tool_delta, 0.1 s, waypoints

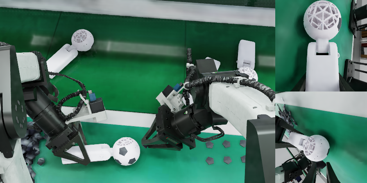R 26 641 256, -70 70 -11, 71 70 -10, 17. L -121 669 235, 61 62 -49, 16 -70 -69, 44. Camera 709, 0 85 52, 100 0 0

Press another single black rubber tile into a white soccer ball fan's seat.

R497489499503499498483 L501500500500501500456
